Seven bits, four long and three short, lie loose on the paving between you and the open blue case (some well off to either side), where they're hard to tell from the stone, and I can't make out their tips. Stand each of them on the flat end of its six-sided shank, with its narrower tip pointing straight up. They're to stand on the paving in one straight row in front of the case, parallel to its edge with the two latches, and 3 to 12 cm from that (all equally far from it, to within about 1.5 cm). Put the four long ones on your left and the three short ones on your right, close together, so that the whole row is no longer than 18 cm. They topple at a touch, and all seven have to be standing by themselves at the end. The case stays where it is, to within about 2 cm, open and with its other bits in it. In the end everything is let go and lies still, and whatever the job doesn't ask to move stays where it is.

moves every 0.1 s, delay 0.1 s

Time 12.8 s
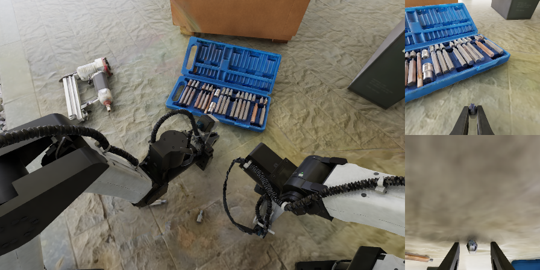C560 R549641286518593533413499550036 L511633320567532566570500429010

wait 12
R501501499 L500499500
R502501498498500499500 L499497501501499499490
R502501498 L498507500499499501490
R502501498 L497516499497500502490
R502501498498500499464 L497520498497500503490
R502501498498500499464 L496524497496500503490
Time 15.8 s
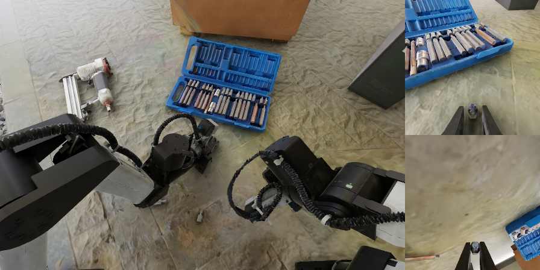C560 R545631291494586551447454571011 L510639319566536565570500429021

R449456545522536576490 L480490480
R450449544520532576490 L468479468497500503500
R455449539515527573490 L460483460494500509500
R458450536511524570490 L460494460491501514500
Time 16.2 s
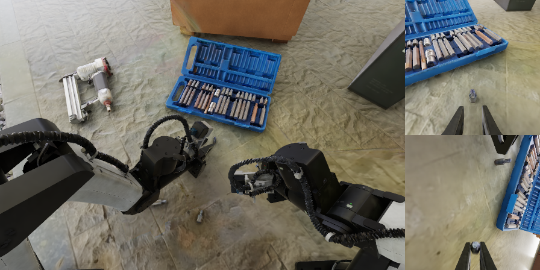C560 R537629299473570566500431573011 L505633314566537565570500429021

R461454532507520567490 L461513461488502525515
R463455529505517566490 L459530460484504534515
R464450529504514566490 L452536454482507543508
R464445530505512566490 L447537446480509548500
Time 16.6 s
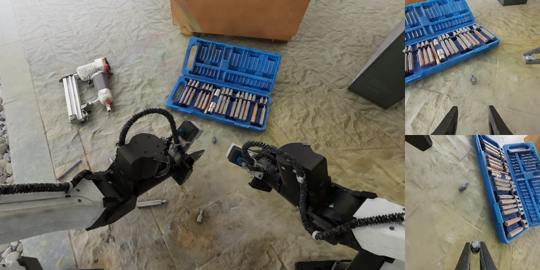C560 R528628306459552575555449566011 L495626304560553560567507426036

R464442530505509564490 L445528445479512551500
R465441529505506562490 L444520446479514552500
R468451529506504553490 L440516446476516554500
R470460530507502545490 L436514442473518557500
